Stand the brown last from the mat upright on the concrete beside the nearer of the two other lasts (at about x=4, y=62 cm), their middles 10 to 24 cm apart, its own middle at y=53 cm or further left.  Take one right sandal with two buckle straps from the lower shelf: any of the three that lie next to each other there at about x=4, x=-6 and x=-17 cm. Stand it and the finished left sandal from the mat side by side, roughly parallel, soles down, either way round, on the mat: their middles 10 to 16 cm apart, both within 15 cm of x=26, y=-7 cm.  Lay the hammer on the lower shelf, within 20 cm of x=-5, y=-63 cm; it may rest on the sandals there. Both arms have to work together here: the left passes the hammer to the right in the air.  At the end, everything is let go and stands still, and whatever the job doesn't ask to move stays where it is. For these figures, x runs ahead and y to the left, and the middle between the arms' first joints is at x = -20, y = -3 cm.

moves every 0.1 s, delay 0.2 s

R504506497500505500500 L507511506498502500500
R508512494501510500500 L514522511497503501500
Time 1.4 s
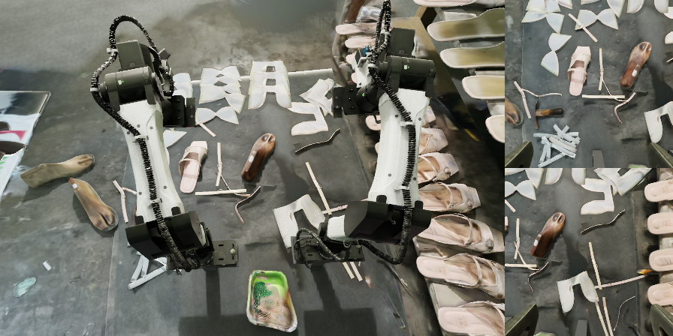C562 R562641366496587549600501507094 L449643360502589545600496504094

R514520489501518499500 L525540521494506502500
R520520486504525498500 L530549529494506502500
R526521485506531497500 L532554536495506503500
R530523486507535496500 L532556539496505504500
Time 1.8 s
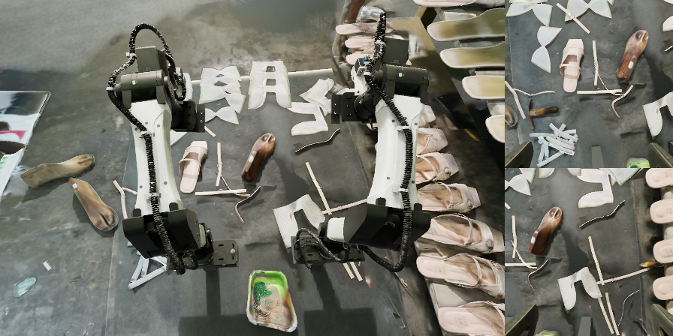C562 R563648363498589546600502499094 L456652362505592538600496497094

R533525487507537496495 L533556541496505504500
R534525488507539496495 L534556542497504504500
R536525488508539496500 L534557543497504504500
R537525488508540495500 L535558541496505503500
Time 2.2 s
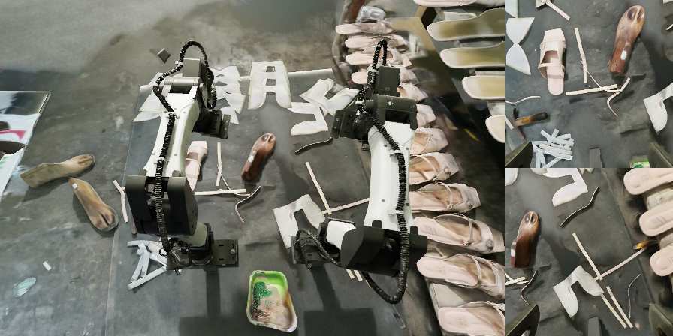C562 R569659356514588545596500470091 L469673370506596526599498486094

R539526488508540495500 L535558541496506503500
R541526489508540495500 L536558540496506503500
R544527490508539494500 L538556541496506503500
R546527491508539494500 L540552544498507502500
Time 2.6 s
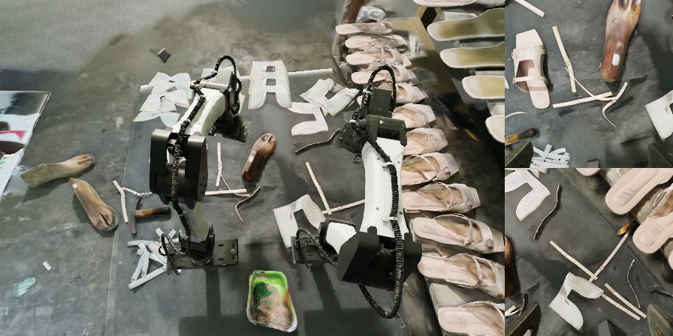C562 R577671351530588538580498440090 L481694380505599515597499477094

R551529495508538493500 L540551544498507502500
R556531499507538493500 L539553541496507502500
R557530504506533494500 L533557533494508503500
R555526508506529493500 L527559525493509503500
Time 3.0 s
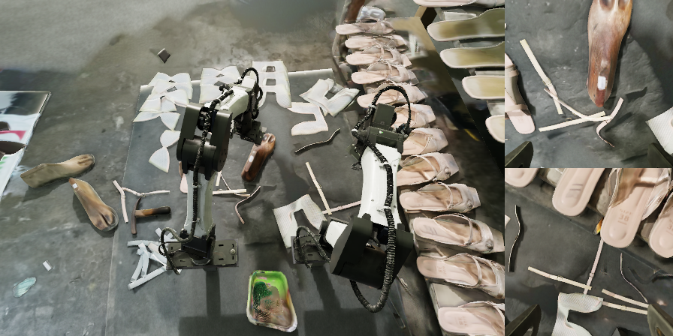C562 R589682347544586526553498415090 L494715391503600506595499468094

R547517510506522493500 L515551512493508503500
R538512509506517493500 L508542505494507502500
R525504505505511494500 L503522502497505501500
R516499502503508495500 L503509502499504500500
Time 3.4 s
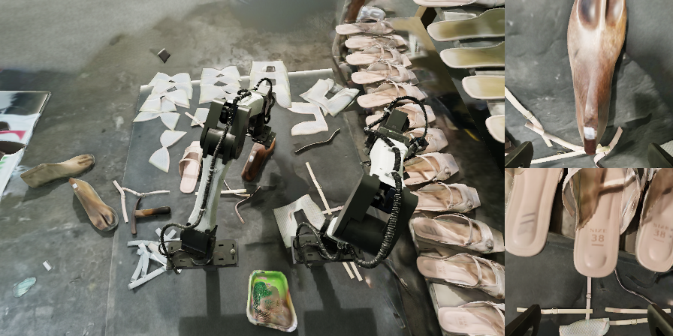C562 R603693348551585514529499404090 L502734398501600499592499461094

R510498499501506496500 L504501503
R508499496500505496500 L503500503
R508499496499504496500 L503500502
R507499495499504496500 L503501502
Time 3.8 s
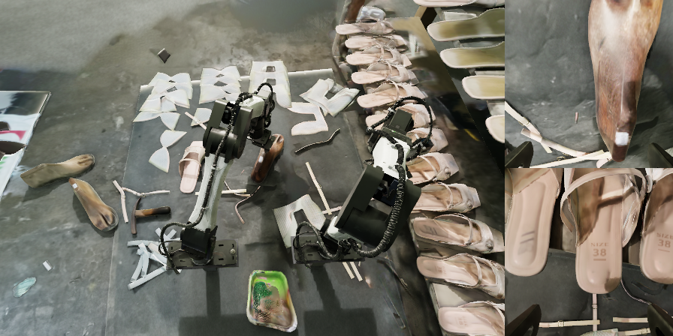C562 R606694350553583515524502403090 L502738398500600498591499459094

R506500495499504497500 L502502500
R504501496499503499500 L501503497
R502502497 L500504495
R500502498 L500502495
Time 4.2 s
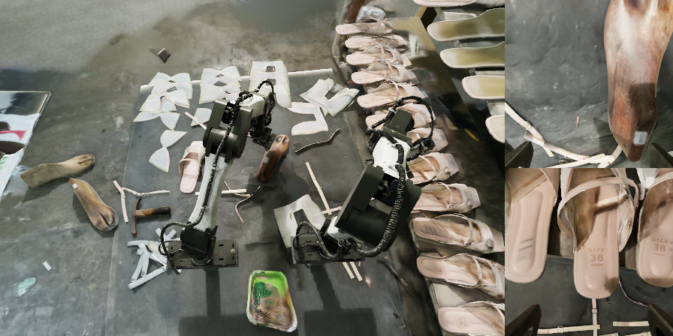C562 R608693349556582514522501402090 L502737400501600500591499458094

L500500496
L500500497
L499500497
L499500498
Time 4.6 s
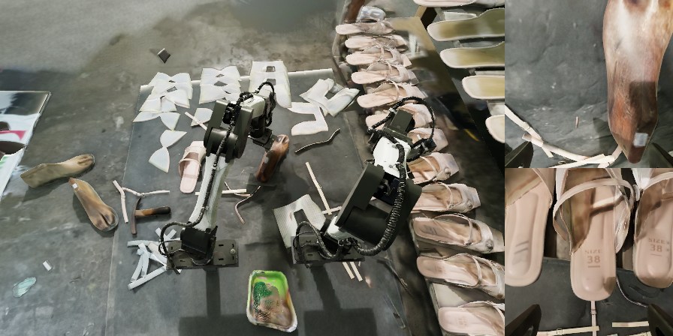C562 R608693349556582512520501402090 L503738399501600499590499457094

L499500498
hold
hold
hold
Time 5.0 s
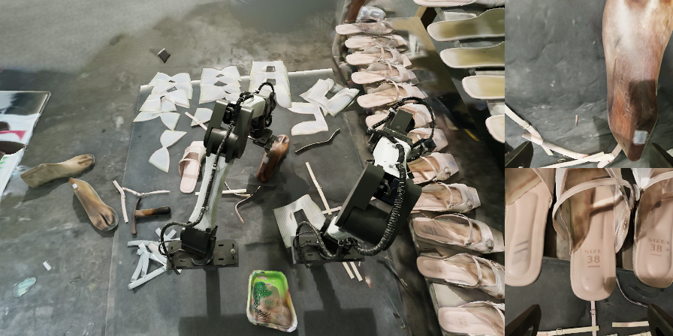C562 R608693349556582512520501402090 L503738399500600498590499457094

R503505501 L514502499
R507511502 L528503498500501500500
R513519504 L542512497
R517524507 L549520495500501500500
R518525511 L532533495
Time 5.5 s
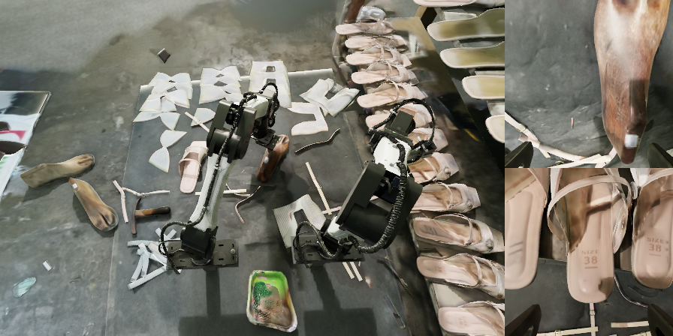C562 R610695348556582510518500402090 L507738399500600498589499455094

R517525514503497499500 L513542497499497501500
R512522515504496499500 L500541501500495500500
R508519514504496499500 L497536510503494499500
R505515513504496499500 L500529514505495498500
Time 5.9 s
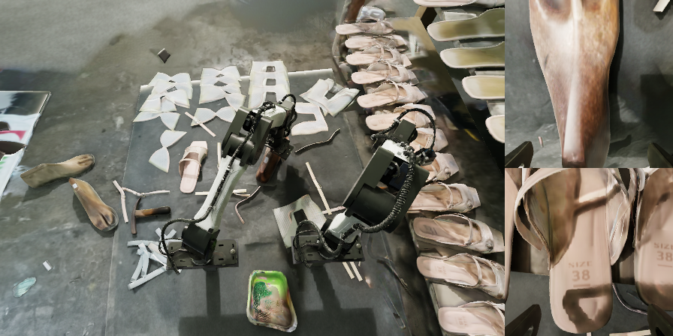C562 R614705347556583507516497401090 L519749394498600494587499450094

R504513512504496499500 L501526516506495497500
R503508510504496499500 L500517516506496497500
R502503509503496499500 L500509515506496497500
R502500509503496499500 L500502515505496498500
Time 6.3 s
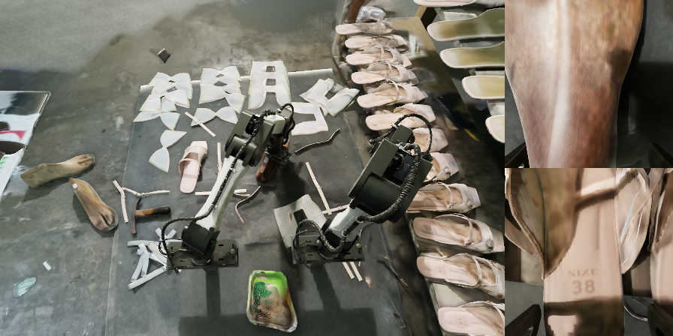C562 R616711348556582508516498401090 L518760393498600493587499451094

R501499509502496500500 L499500514505496498500
R500500507502497500500 L498500512504496498500
R499501506501497501500 L498501510504496498500
R499501506501497501500 L497501508503496499500
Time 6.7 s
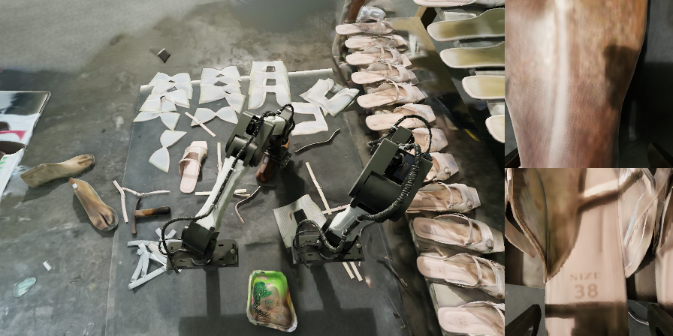C562 R616711349557581509517500401090 L519761394499600495587499451094

R499501504 L498501505502497499500
R499501504 L498501501
R499501504
R500501504 L499501497
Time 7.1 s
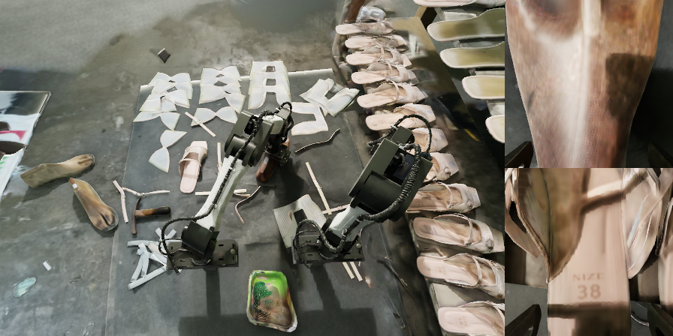C562 R616711349557581510518500402090 L519761397500600498589499455094

R499501504 L499500497
R500501504 L499499498
R499501504
R500501504
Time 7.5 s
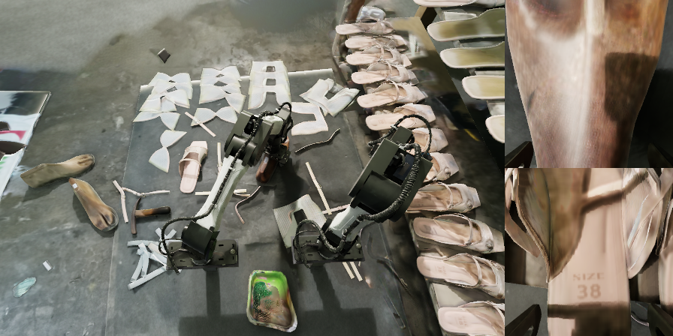C562 R616711349557581510518499402090 L518761397500600498589499455094

R500501504
R499501504
R500500504
R499501504501499501460 L500498500500501500460
R500500504501499501460 L501498500500501500460
R500500503501499500460 L500498500500501500460
R500500503501499500460 L502498500500501500460
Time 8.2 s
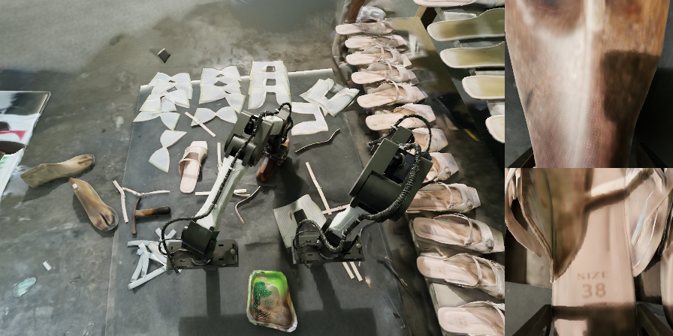C562 R616711350557582511519500402066 L518761397499600498589500455066

R500500503501499500460 L501498500500501500460
R500500503501499500460 L502498500500501500460
R500489505 L501487500
R499479506 L501476500
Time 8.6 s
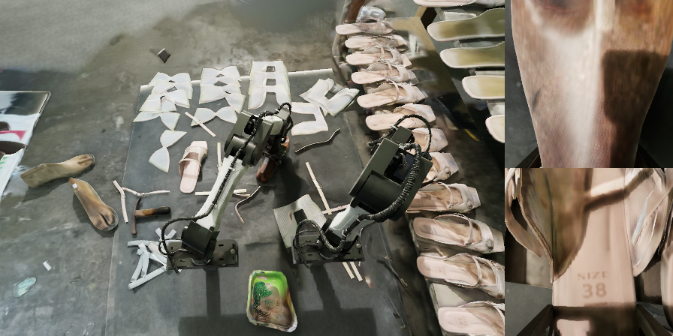C562 R616711350557582511519500402066 L518761397499600498589500455066

R499461506 L498458498
R499445505 L495439497
R491434500 L489426497
R480433495 L486420501503500498490
R472448488 L484431502504500498490
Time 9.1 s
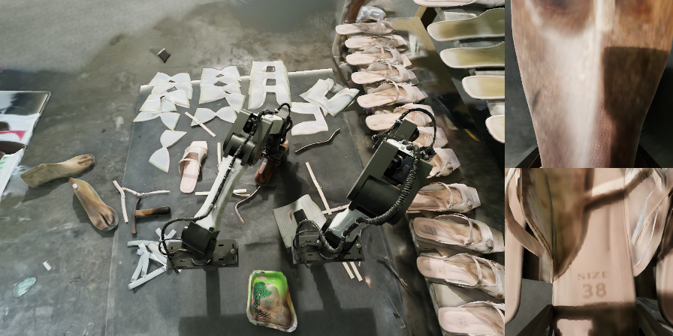C562 R616701352556582513521502402066 L516754393497600495589500455066

R473462483497504500490 L483447499
R485476481496506499490 L489467497
R494481483497507498490 L494479496
R501482487498507496490 L499482499
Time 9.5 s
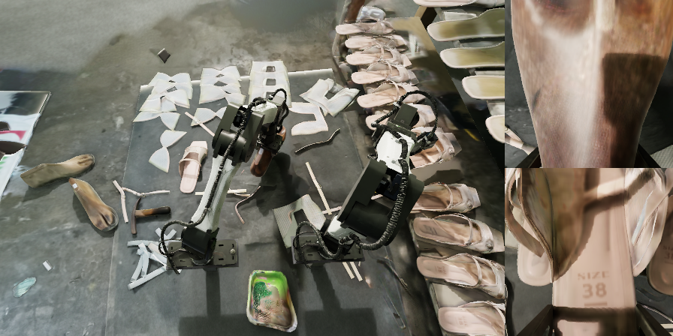C562 R608691353553583516525503403066 L511740394499600498590500456066

R504480491500506495490 L501481503
R505479494501505494490 L502480505502501498490
R505480495502505494490 L502480505503501498490
R505482496502504494490 L502481505503501498490
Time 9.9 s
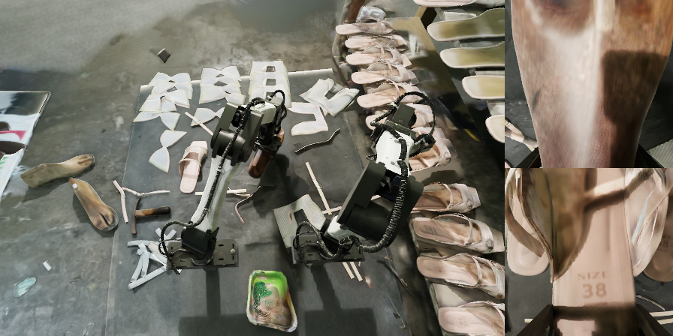C562 R606691351551585513523500403066 L510740392498600496590500455066

R504488496501503495490 L502484506503500498490
R502495497499502497490 L501491503
R501500498 L500500501
L500504499
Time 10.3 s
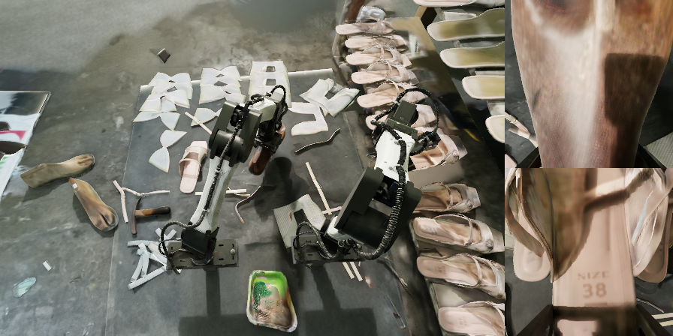C562 R608686350556582512520501402065 L510734393500600499589500455066

L501504500
L501503500
L501503500
L501503500
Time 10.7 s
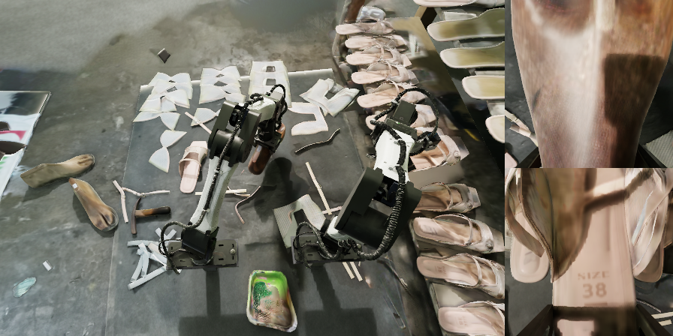C562 R608686349557582511519500402065 L510734393500600498589499455066

L501503500
L500503501
L500503501
L500503501
R492498500500498501490 L487502494500497501490
R485495498500497501490 L474500488500495501490
R471491498500493501490 L452497477500490500490
R462487497501490500490 L438488474502487500490
R456487501501484500490 L432479478506485499490
R454493504499481500490 L433478483509485498490
R457502508497479501490 L433482482509487499490
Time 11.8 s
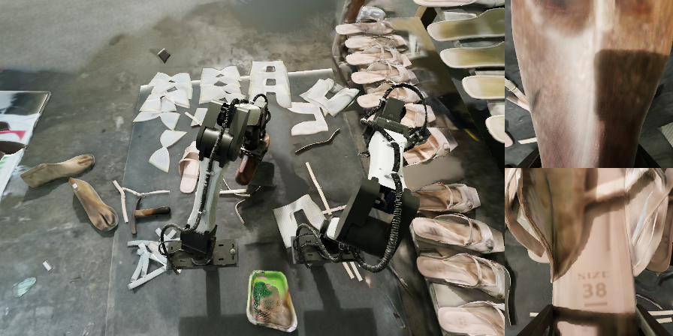C562 R597682353555581521532503405065 L490735381498600490595499468066

R459508511496477501490 L433487478507488500490
R461511513496476500490 L432490474505488500490
R459513515496473501490 L431490472505488500490
R457519518497472501490 L430490471505489501490
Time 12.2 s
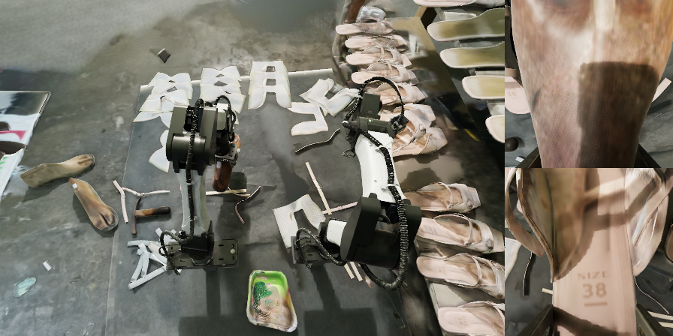C562 R586680358551580531550502413065 L469731374500600494599499484066

R455524522499472502490 L431490470505490501490
R454533523499472502490 L432492469504490501490
R454539524499473502490 L432494468503491502490
R456543523499475502490 L432495466503491502490
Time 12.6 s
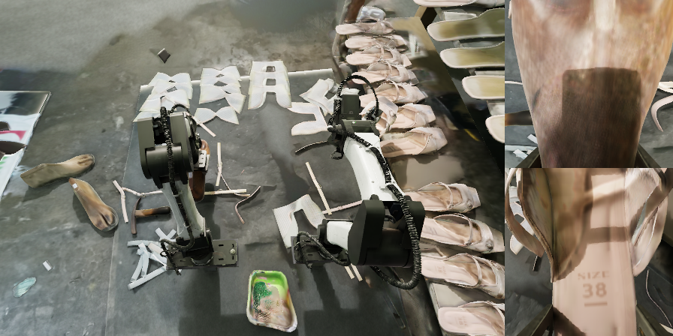C562 R572684365540581543573500432065 L441728363502600496600498506066

R456544523501476502490 L433495464502491502490
R458544523502478502490 L433495462502491502490
R459545522503480503490 L433495463501492502490
R460545521503481503490 L431495465501492502490
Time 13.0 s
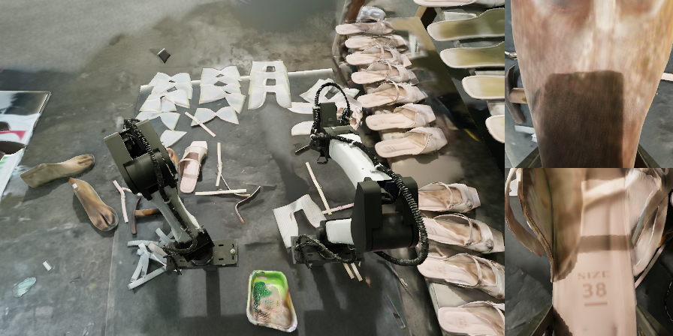C562 R561695371531582547585497448065 L420727353503600497598498521066

R461546520503482503490 L430497466500492501490
R461546519504482504490 L433504462498491499490
R461545519504482504490 L439508458497491497490
R460544518504482504490 L441508457497490496490
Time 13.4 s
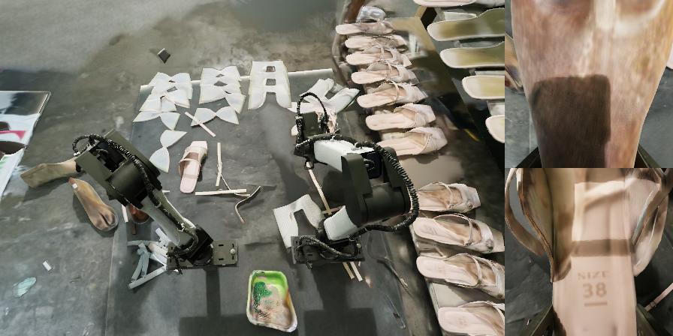C562 R550712377522583551593496465065 L391723341499600502592501539066

R459544518504482504490 L441507457497490496490
R459543517504481504490 L440507458498489496490
R460543517504481505490 L441508458498489496490
R460540519505482505490 L443510458498488495490
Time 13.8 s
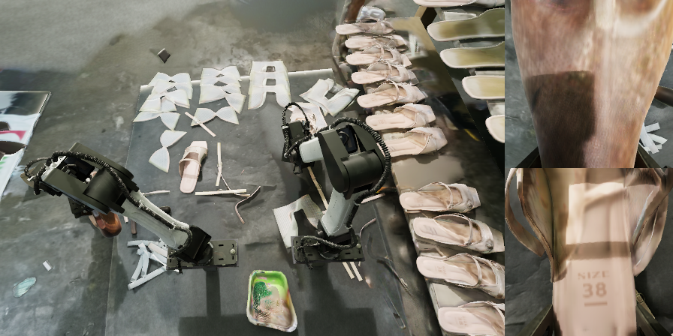C562 R540727382515584553598496479065 L367724327498600501585501553066

R458538522505482505490 L445513458498488495490
R459538523506483506490 L452529462498489494490
R463540521506485506490 L460545466498490493490
R474541513505488505490 L481568478498494492490
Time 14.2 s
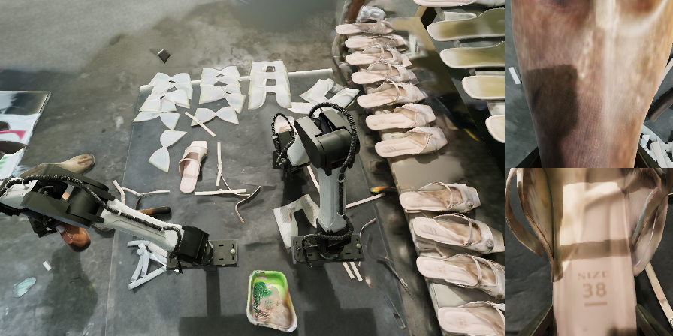C562 R531743386507584553600496493065 L342725314495600501575503566066

R482540508504491505490 L498583489498497492490
R486531505504493505490 L510581497499499493490
R488524505504495505490 L503573501
R488516505504495505490 L495553503
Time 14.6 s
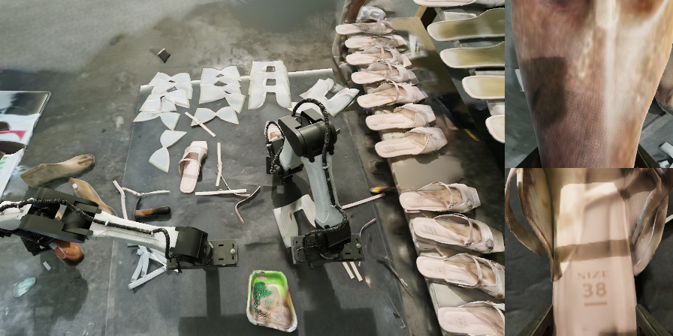C562 R527756388503584554600497499065 L337743308503600500571498570066

R489513504504495505490 L492540504500500504490
R490509501503495504490 L493525504500500503490
R491506498501495504490 L493516504500500503490
R492503497501496503490 L494510503
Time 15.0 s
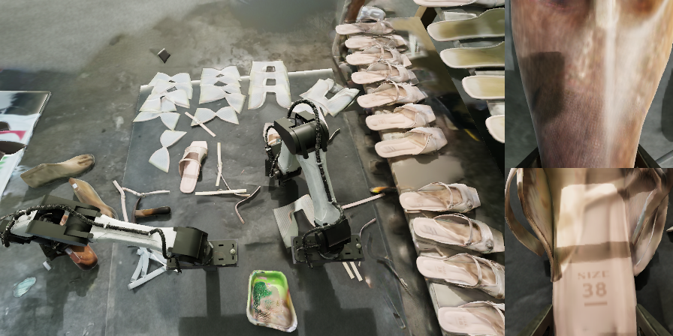C562 R526762390502583556600498500065 L338759307505600500571497570066

R492502498501496503490 L495509503
R492503497500496503490 L497509503
R493503497500496503490 L497509504
R494503496500496503490 L498509503
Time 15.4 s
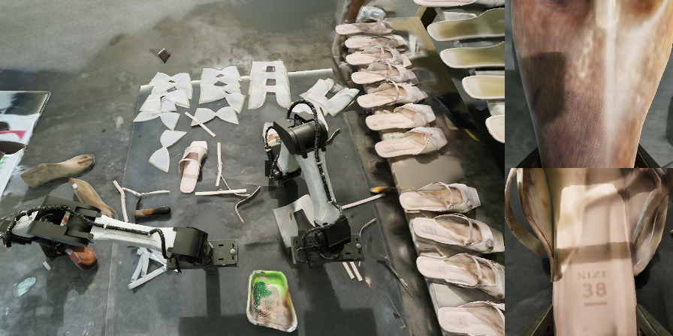C562 R526762390501582557600498500065 L337760307504600500571497570066

R496503496499497502490 L500508502
R498502495 L501505502
R500502495
R502502495
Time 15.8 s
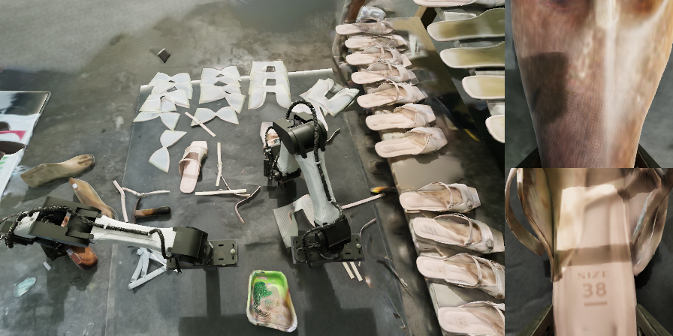C562 R524762391497581558600501503065 L337762308503600500571498570066

R503502495
R503502496
R502501498
hold
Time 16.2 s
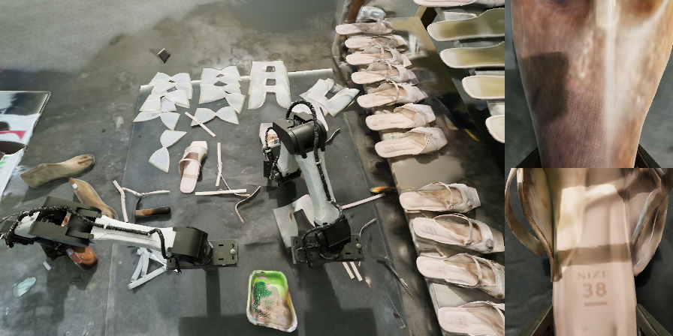C562 R524762390497582557600501504065 L336762308502600500571498571066

R502501499
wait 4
R501500500500500499520 L501500499499500500525
R501500500500500499520 L501500499499500500525
R501500500500500499518 L501500498499500500522
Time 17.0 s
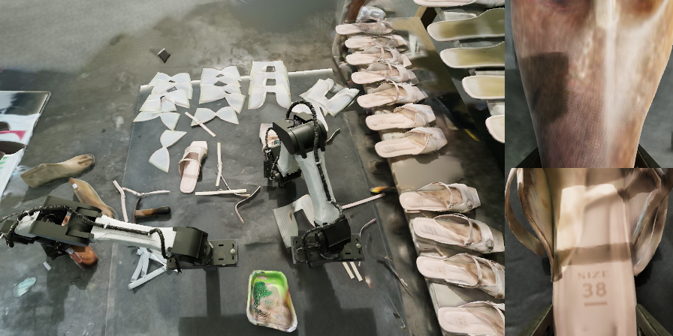C562 R524763390497582557600501504066 L336762308502600500571498571068

hold
hold
hold
R501490496 L501485500
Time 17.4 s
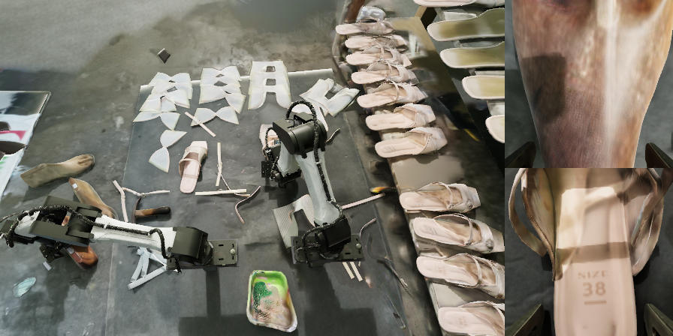C562 R524763390497582557600501504084 L336762308502600500571498571090

R502480492 L502470500
R501462487 L502443500
R496443490503499501500 L499416501
R491430491506497502500 L512406510500492502500
R490429487507495502500 L531411520500484501500
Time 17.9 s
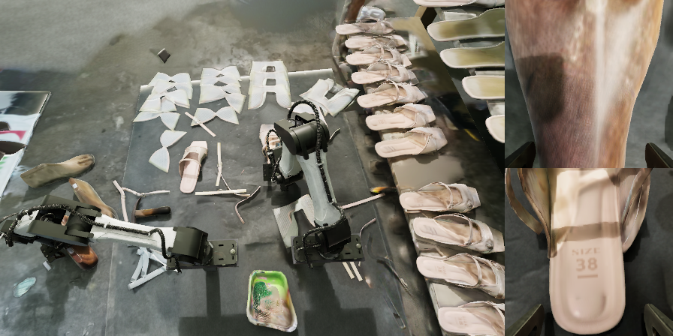C562 R525756384497583556600500505084 L337755308503600500571498571090

R489434481507492502494 L558442532500475498492
R487437478507489501494 L570470540500469497492
R484438479509486501492 L573490543500464499490
R480438479510484502495 L565494542500460503494
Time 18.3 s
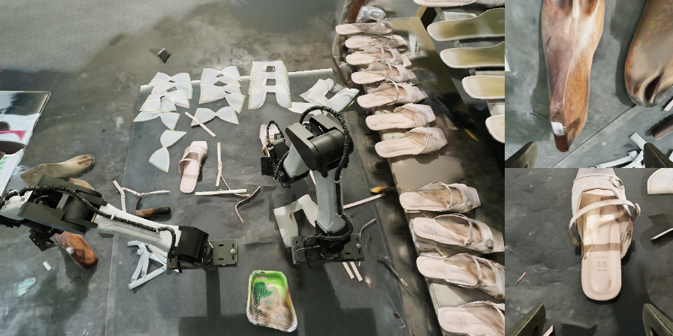C562 R521736381490577563599503511080 L349734314503600500560498580085

R479439479511483502493 L556490542500457507492
R478440478510482503495 L550486544501456509495
R479445478509482502493 L547493543502457509494
R481450478508483502500 L547503541502458508500
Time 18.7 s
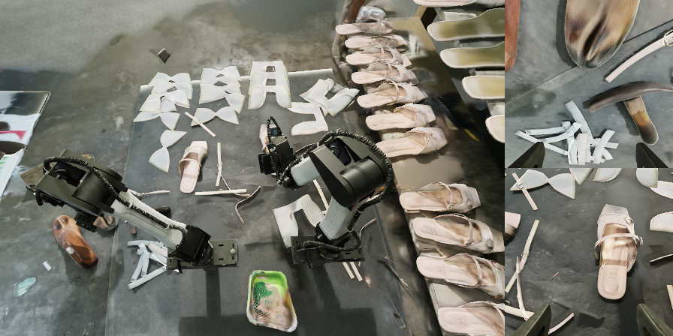C562 R514712376477565573596503528070 L380735328509600497527500596072

R485464479505485501500 L535513531502464506500
R488474481503487500500 L522518523502470506500
R492488486500491499500 L503509514503479506500
R494495489499494499500 L496504508503487505500
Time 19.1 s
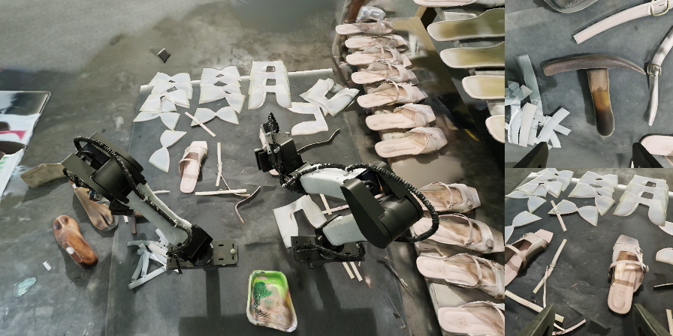C562 R509697373466556576591501540066 L396739339506600498496503600069

R495497492498496500500 L495501502502492503500
R496495495499496501500 L498500500501496501500
R496493496500497502500 L500500498
R495491497501497503500 L501500497
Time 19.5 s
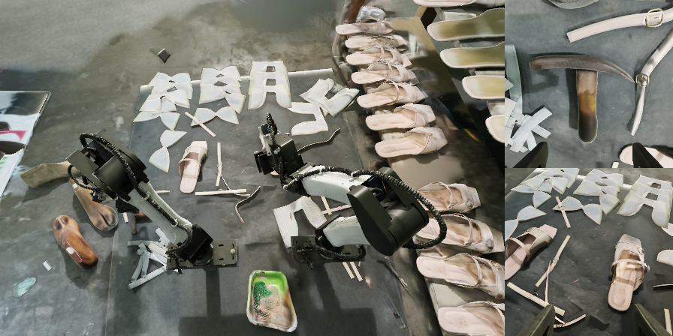C562 R509698371466558574590499543066 L395740341502600500486500599069

R496491498501498503500 L501500497
R497494499 L501500498
R498497499
hold
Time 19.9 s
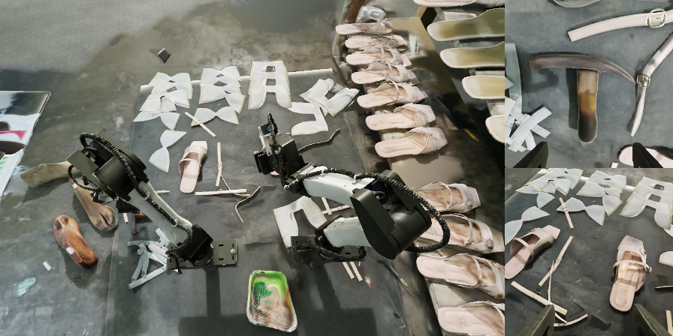C562 R508696370463557573589500545066 L395740341502600500485500599069

hold
R499498501
R499498501
R499498501
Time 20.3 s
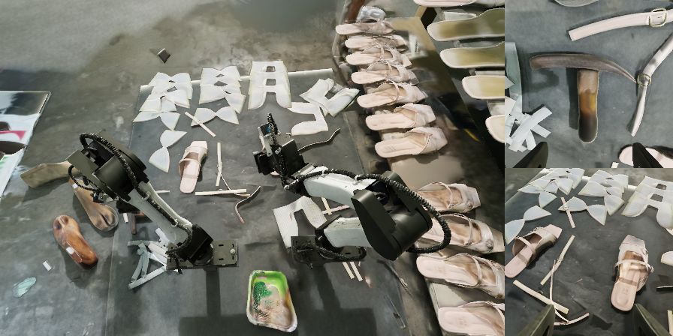C562 R508696370462558573589501546066 L395740340502600500485500599069

R499498501
R499498502
R499498502
R499498501
R499498501
R499498501 L499510500
R500498502 L498520499
R499498501 L496537497500499500500
R499498501 L497553494
R500498502 L499558494
R500498501 L498553496
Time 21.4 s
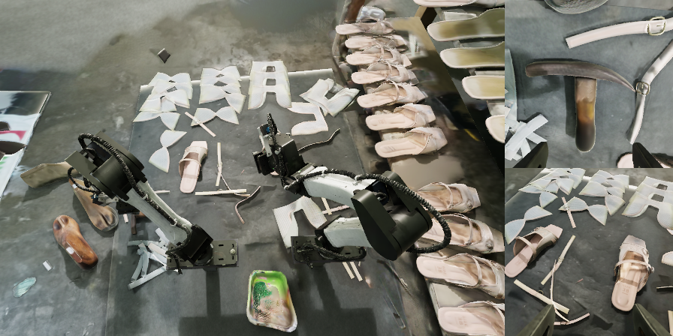C562 R508696370462558573589501546066 L394745340501600501483499599069

R500499501 L497542500
R500499501 L495534503
L495523504
L495515504
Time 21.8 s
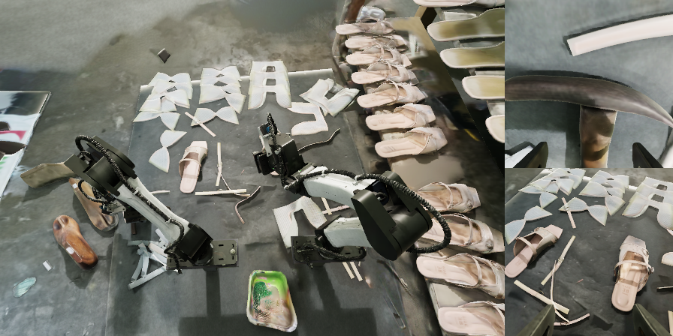C562 R508696370462557573589501546066 L395760338503600500482501598069

L495509504
L496508503
L497508502
L499507501
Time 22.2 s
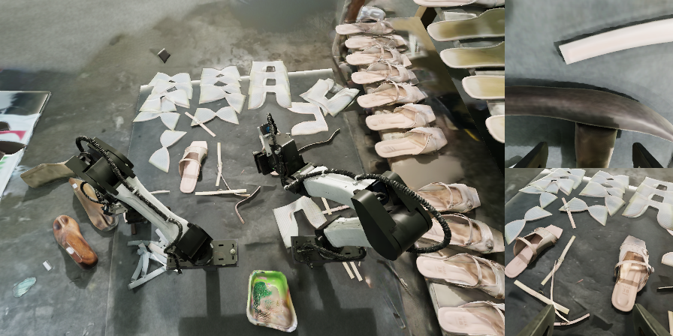C562 R508696370462557573589501546066 L394762338501600501482500598069

L501505500
L501502500
hold
hold
